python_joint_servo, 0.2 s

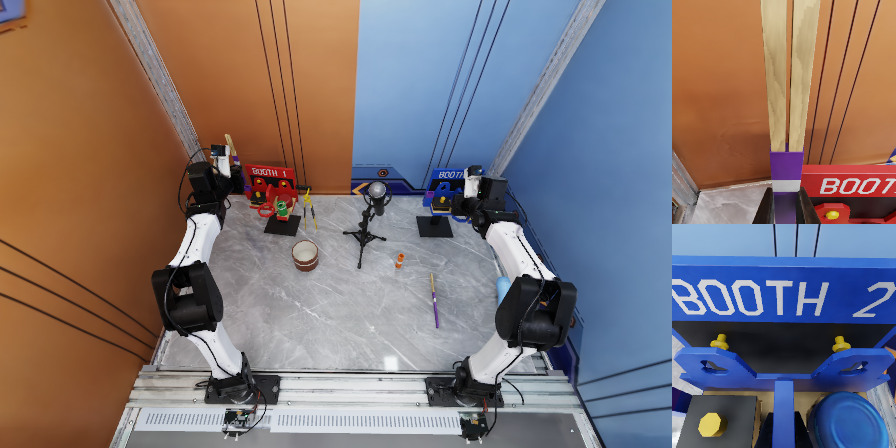R joints -7 99 83 -17 -6 -3, 514 -350 241, 85 0 -52, 0 -100 0, 10. L joints 11 105 90 3 19 3, 564 367 319, 97 -13 -18, -13 -99 0, 14. Camera -122 41 892, 63 1 -78, 1 -100 -1
right.servo_j([-0.119, 1.728, 1.453, -0.292, -0.100, -0.061])
right.gripper.move(0.010)
left.servo_j([0.196, 1.827, 1.567, 0.060, 0.330, 0.057])
left.gripper.move(0.014)

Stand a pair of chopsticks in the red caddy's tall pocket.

right.servo_j([-0.111, 1.743, 1.471, -0.305, -0.089, -0.050])
right.gripper.move(0.000)
left.gripper.move(0.007)
